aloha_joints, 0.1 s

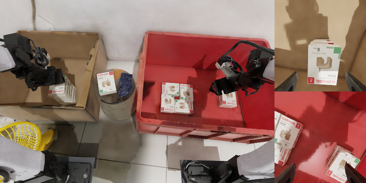R joints -21 113 58 -21 -11 -41, 362 -361 133, 31 10 -95, 36 -93 1, 84. L joints 19 104 59 -32 3 8, 342 373 178, 25 4 -97, 19 -98 1, 83. Camera 46 6 730, 43 1 -90, 3 -100 0
[0.339, 1.815, 1.036, -0.551, 0.049, 0.137, 0.91, -0.363, 1.971, 1.020, -0.372, -0.199, -0.710, 0.91]

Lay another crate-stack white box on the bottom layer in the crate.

[0.339, 1.815, 1.036, -0.551, 0.049, 0.137, 0.91, -0.440, 1.944, 1.000, -0.323, -0.163, -0.524, 0.92]
